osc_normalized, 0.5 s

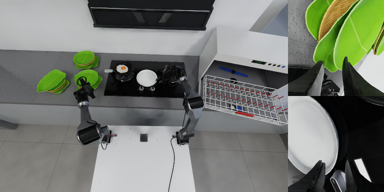R 410 -113 68, 25 43 -87, -45 -74 -50, 27. L 307 409 113, 68 21 -70, 57 45 69, 26. Camera -177 6 865, 48 0 -88, 1 -100 1

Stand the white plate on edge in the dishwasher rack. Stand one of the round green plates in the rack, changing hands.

[0.085, 0.049, -0.183, -0.037, -0.018, -0.012, 0.47, 0.147, 0.104, -0.142, 0.092, -0.077, 0.021, 0.48]
